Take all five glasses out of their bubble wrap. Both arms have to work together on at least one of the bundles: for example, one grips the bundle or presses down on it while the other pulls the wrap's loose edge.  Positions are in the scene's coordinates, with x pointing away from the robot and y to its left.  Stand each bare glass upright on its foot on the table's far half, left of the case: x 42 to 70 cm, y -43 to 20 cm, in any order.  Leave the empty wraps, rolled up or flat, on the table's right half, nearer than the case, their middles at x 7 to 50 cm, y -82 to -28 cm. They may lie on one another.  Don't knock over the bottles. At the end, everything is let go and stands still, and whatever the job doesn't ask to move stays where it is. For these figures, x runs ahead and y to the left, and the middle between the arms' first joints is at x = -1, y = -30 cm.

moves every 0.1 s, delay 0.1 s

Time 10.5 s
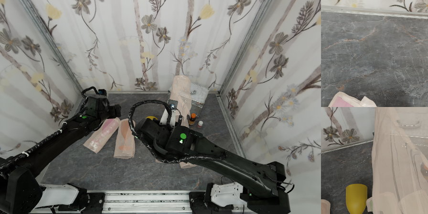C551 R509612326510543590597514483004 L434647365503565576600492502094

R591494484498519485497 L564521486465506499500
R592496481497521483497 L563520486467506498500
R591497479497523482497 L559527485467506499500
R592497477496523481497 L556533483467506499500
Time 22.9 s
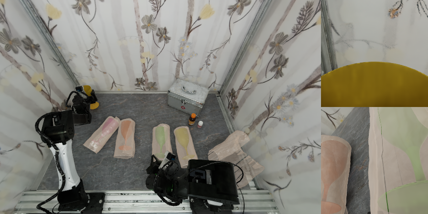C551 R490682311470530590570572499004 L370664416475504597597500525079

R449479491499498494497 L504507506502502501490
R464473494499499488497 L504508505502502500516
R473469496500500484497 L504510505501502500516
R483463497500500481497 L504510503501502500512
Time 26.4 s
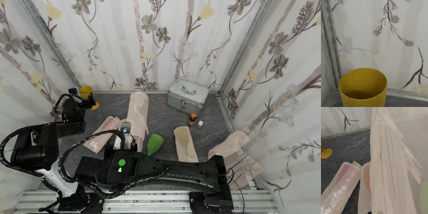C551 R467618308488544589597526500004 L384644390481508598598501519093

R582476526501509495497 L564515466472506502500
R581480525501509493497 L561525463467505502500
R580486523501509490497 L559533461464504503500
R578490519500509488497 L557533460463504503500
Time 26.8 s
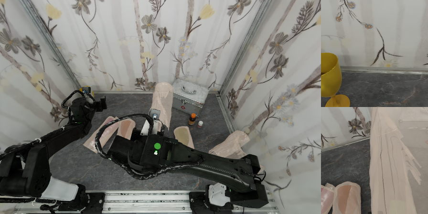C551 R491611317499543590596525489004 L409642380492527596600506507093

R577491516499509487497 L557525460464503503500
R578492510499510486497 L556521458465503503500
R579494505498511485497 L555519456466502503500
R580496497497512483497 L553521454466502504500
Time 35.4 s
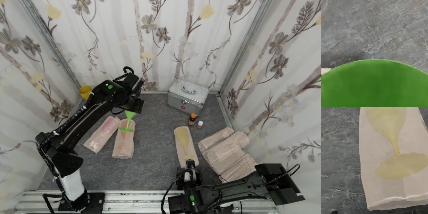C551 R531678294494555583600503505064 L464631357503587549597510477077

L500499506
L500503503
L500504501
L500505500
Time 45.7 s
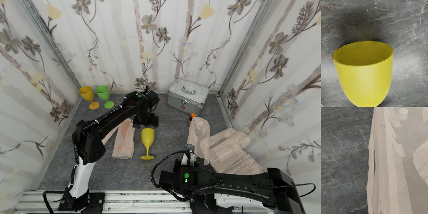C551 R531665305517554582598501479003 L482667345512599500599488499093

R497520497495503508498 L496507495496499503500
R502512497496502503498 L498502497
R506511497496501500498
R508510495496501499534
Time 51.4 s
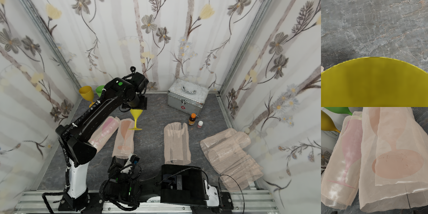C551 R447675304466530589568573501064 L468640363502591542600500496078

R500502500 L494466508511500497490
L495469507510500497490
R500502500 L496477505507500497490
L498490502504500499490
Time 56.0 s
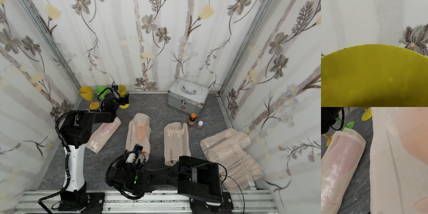C551 R456666312472538588582557502004 L430670417512522597599500488093

R509437498501500481497 L494430457504501499500
R511432499501500482497 L494427453505501499500
R512427499502501485497 L494448456
R514423499503501488497 L495470462
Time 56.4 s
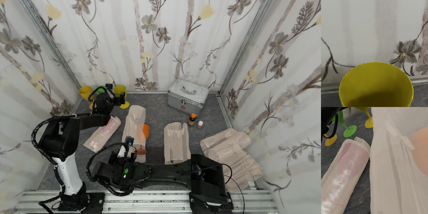C551 R454650312478543587590543502004 L428651403512517598599500488093

R515423498503501489497 L497490477497501500500
R516426499503501489497 L498500488496501500500
R516440499503501489497 L499501495496501500500
R514458500503502488497 L499499496
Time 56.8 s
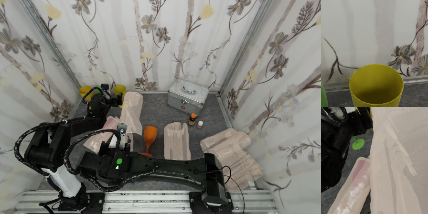C551 R454624312479543588592539503004 L427647397512517598599500487093

R513484499502501488497 L499498496
R510496499501501490497 L499496496
R509499499501501494497 L499494496
R506495500502501497497 L500493497
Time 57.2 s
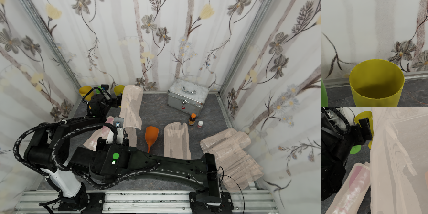C551 R456619312483544588595530503004 L427648397513520597599500487093

R503492500 L500496499
R503491500
R502491500 L500502500
R502494501
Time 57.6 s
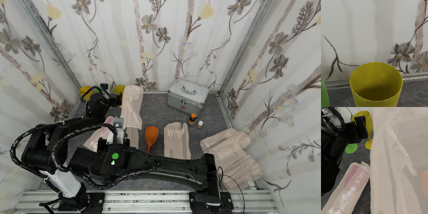C551 R457619312485544588596528503004 L427646396513519597599500486093

R501495501
R501496501
R500497500
hold
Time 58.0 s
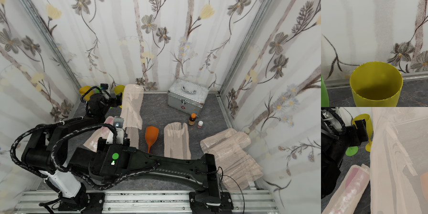C551 R457618312485543589596529502004 L427646396513520597599500486093

hold
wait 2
R511497502500501498497 L508502494496500500500
R522494504500501496497 L515503488491500501500
R546488507500503492497 L528505477482501501500
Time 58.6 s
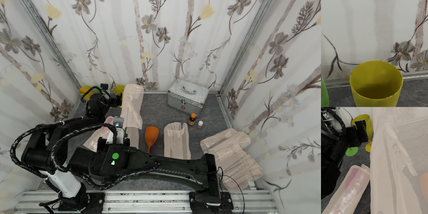C551 R457618312485543589596528502004 L427647395513521597599500486093

R567481510500505489497 L539504469476501502500
R583476514500506486497 L544504465472501503500
R589475515501507484497 L542506464469500503500
R590482511501506481497 L537513460465499504500
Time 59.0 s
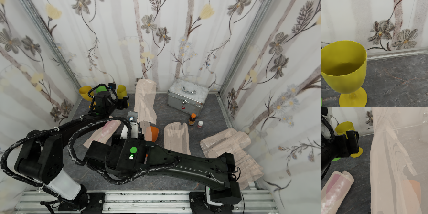C551 R475611314492544590598520499004 L441646387518540590598497482093

R587488506501504480497 L535520457463498505500
R586494500501502479497 L535522453461498506500
R586495496501501479497 L536526451460498507500
R585497491502500479497 L537535449457498509500
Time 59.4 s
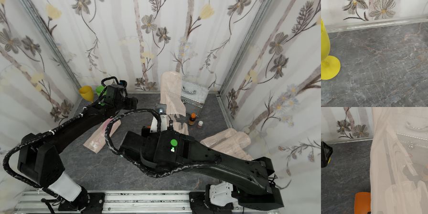C551 R501605316503542591600505495004 L456643377521564574598492480093

R584499488502499479497 L537541445454498510500
R576510487501500480497 L537547441454499510500
R568518487500501481497 L536550439455500509500
R548539488498503484497 L533557438457500509500
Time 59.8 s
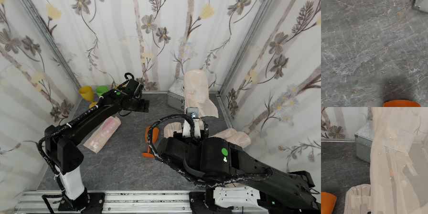C551 R527604312508539592599490496004 L473649366519587546598488481093

R533555489496505487497 L532561441459500509500
R518571489494507491497 L524555450465499508500
R509577488494509496497 L517546459472499507500
R504579488494510502497 L506528471481499506500
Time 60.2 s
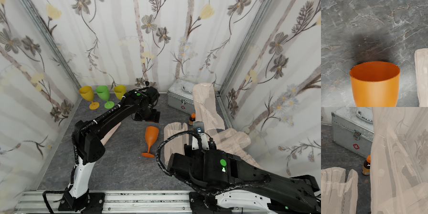C551 R537621308517540590597475493004 L485664353515598514598487484093

R501580489494511507497 L500514481489499504500
R496575491493512515497 L497507489493499503500
R490572494493511522497 L497506491495500503500
R483569496493511528497 L497506492496500504500
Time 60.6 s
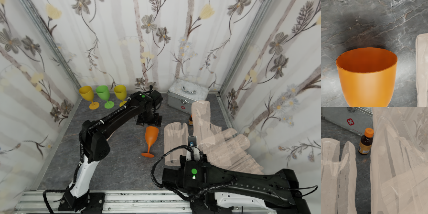C551 R538644306524544586596475486004 L487668349514599505598487486093

R479569497492510531497 L497506493496500504500
R479560498493509529497 L497506494497500503500
R480552498493508526497 L498506496498500503500
R486535498495505519497 L498506497
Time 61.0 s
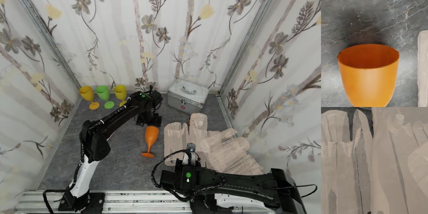C551 R533662305519554582598497480004 L486668348513599503598487486093

R492523498496504512497 L499506498
R498514498496503507497 L500504499
R502511498496502503497
R504511496496502501533
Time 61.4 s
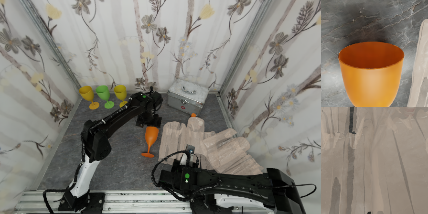C551 R529666305513557581597509478004 L486670347511599501599489487093

R505510494496502500533
R505509495497502500522
R505508496497501499500
R505507496497501498500 L500498501
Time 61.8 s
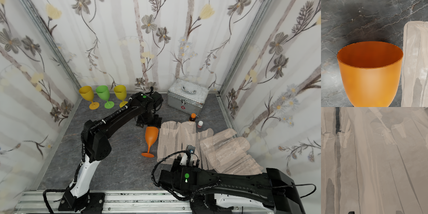C551 R529667305513558581596511476036 L486670347511599501598489487093

R505507496497500498500
R505507496498500498500
R505506497
R504504498
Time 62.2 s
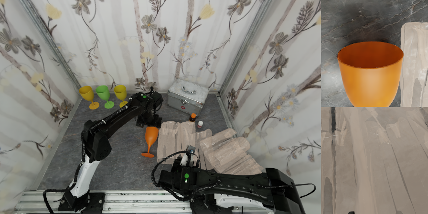C551 R529668305514559580596511475036 L486670347511599501599489487093

R502502499
hold
hold
R498498489495499499500 L499506499497500502500
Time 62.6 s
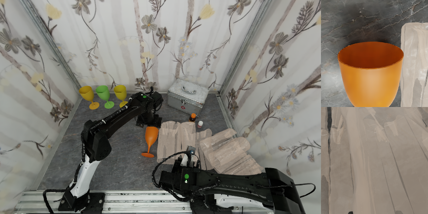C551 R530669304514559579596510475036 L486670347511599501599489487093

R495495479490498499500 L498513498494500505500
R489489463482497500500 L496529495490500508500
R486484453477497501500 L493544490486500512500
R478470464482494501500 L491551486486500512500
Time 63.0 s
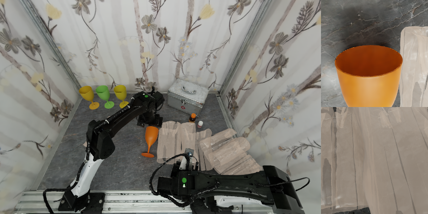C551 R527667297511567573598507480036 L487673348508600498599492487093

R474459480490491500500 L493550486488500510500
R475459494496491501500 L494540488492500506500
R478464500500491500500 L496534491495500503500
R488479501500493498500 L497524495
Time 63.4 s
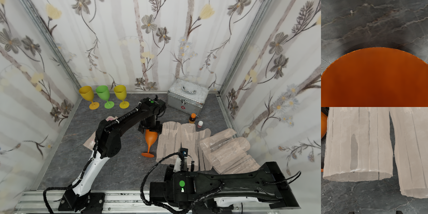C551 R517656290501575566599510486036 L485686344499599487599500487093

R494488501501495497500 L499515498
R497494501501496497500 L501507499
R497494501501497499500 L500506498
R496494501 L498506497
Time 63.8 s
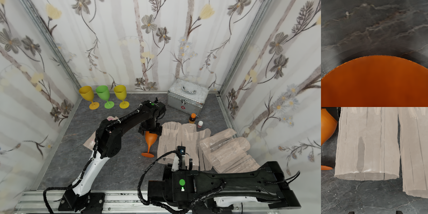C551 R516653290500575566599508490036 L485690344499599487599500487093

R496494501 L498506496
R497495501 L498505496
R497496501 L499502498
R499498501 L500500499500500500471
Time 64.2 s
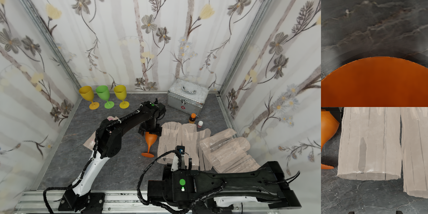C551 R515653290500575566599508492036 L484691344498599486599500487093

R499498501 L501499499500500500471
L500498499500500500484
L500498499500500500487
L500488499502500499487
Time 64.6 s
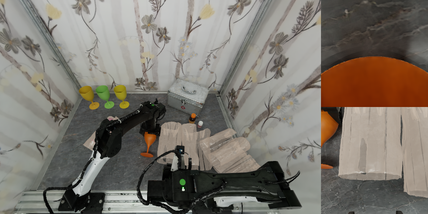C551 R515652290499575566599508492036 L484691344498599486599500487078

L500479500504500498487
L500458500509500496490
L501437502515501494490
L501417509521502492490
L500409516526502491490
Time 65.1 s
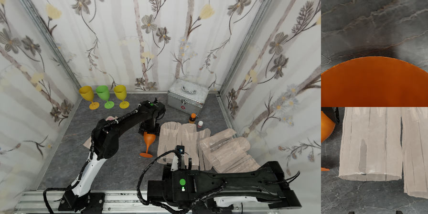C551 R515652291499575567599508492036 L484684342500600491599499487078

L494413524528501492490
L490419530528501493490
L488423539530502494490
L487421545532503494490
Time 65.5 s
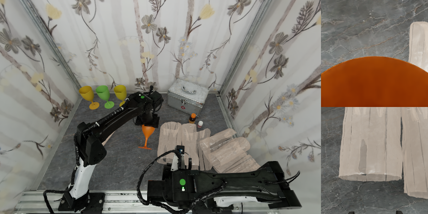C551 R515652291499574567599508492036 L484661346507599513599495485078

L484419549534502493490
L483417550535502493490
L486426542531502493490
L490435536527502494490
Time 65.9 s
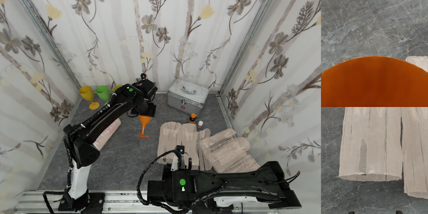C551 R515652291499574567599508492036 L480645358512592536598495481078

L494451525520502496490
L497462518516501496490
L498468513513501497490
L498470511511500496490
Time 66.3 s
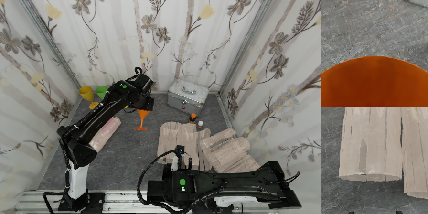C551 R515652291499574567599508492036 L478638363514588546598495479078

L497471510510500497490
L497471509510500497490
L497472508509500496490
L498477506508500497490
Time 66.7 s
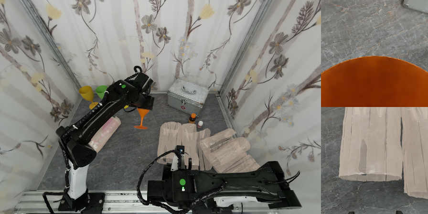C551 R515652291499574567599508492036 L478636364515586549598495478078

L499486505505500498490
L501496503
L502504502
L501507500
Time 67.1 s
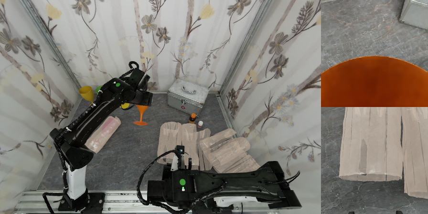C551 R515652291499574567599508492036 L477629365517581555597494478078

L501507500
L501507500
L501507500
L501507500
L501506500
L501506500
L501506500
L498507509502500500490
L495507517507500499490
L489507531514501497490
L485495540522502495490
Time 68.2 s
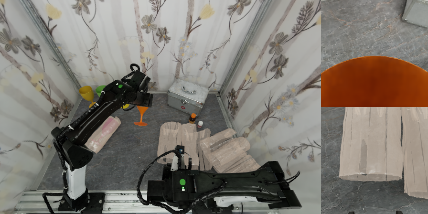C551 R515652291499574567599508492036 L477633367517582555597495478078

L484476549531503491490
L488463554536504489490
L491460556538505489490
L493461557539505489490
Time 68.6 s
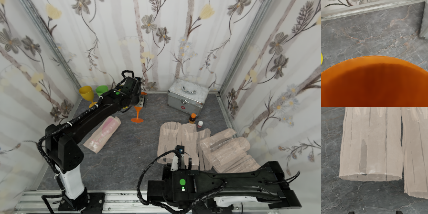C551 R515652291499574567599508492036 L469642381518571568597498477078

L493468555538506490490
L493472554537507490490
L495486553534507490490
L496503553531507492490
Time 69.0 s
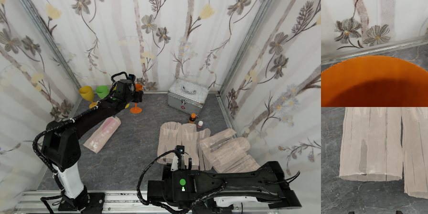C551 R515652291499574567599508492036 L462642397523547585597499475078

L498527546525507494490
L499538540521506495490
L502531527518506495490
L505521517516505495490
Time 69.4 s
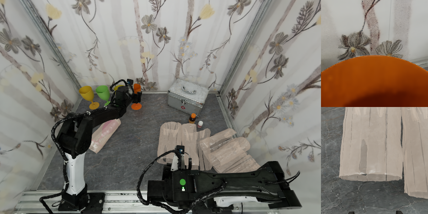C551 R515652291499574567599508492036 L458658411525532591596500473078

L507506508514505496490
L508499504512505496490
L507497502510504497490
L506502500507504498490
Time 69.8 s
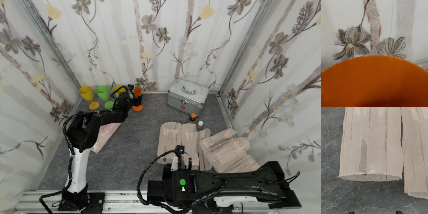C551 R515652291499574567599508492036 L458666414527524593596500472078

L505502500505503499490
L505500499503503499490
L505500499502503499490
L505500499502503499490
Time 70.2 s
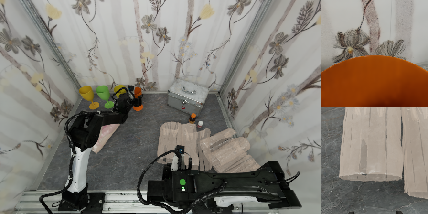C551 R515652291499574567599508492036 L458666414528521594596500471078

L504501499502503499517
L504501498502503499517
L503501497502503499513
L502505497
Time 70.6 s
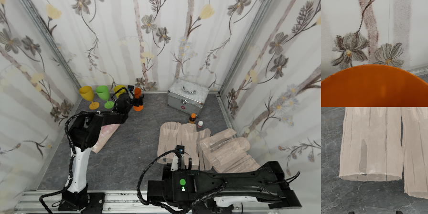C551 R515652291499574567599508492036 L459665414529519594595500470093

L499499491
L497491486
L493477475
L490453468
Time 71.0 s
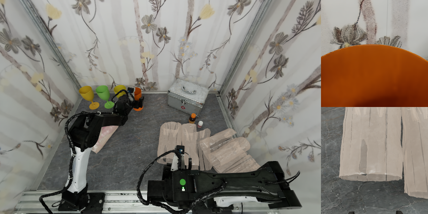C551 R515652291499574567599508492036 L458670411530522593595500469093

L487439466499501500500
L483440467496502501500
L478464468486503504500
L473492468476504507500
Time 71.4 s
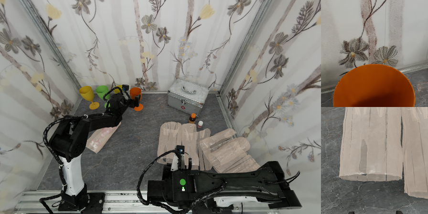C551 R515652291499574567599508492036 L455655402531520593595499469093

L472511467468505509500
L474519465464506510500
L476512463465506509500
L477505461466507508500
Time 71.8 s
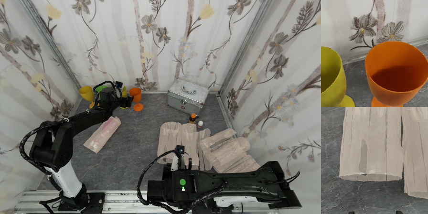C551 R515652291499574567599508492036 L444653395530545584595498467093

L477501458466507508500
L475501456466507508500
L475504453465507508500
L474509450463507508500
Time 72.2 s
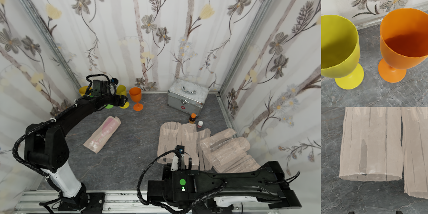C551 R515652291499574567599508492036 L436650389529568567593496464093

L473516448461507508500
L471523445458507509500
L469529438457507508500
L467529433458507508500
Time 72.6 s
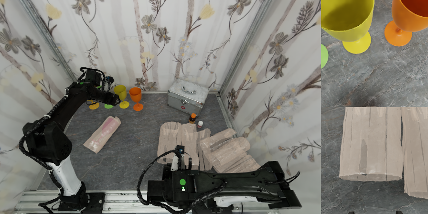C551 R515652291499574567599508492036 L427650382525586545592493462093

L467533429460508506500
L467533430463508505500
L473529439470507503500
L479524448476507502500
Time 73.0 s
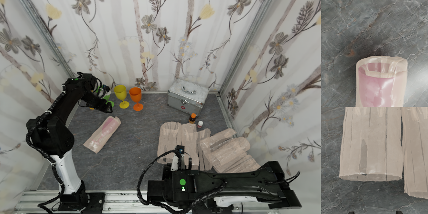C551 R515652291499574567599508492036 L415659368520597515591487461093

L489516460482505501500
L496508471487504501500
L500503478491502500500
L500503480491501500500
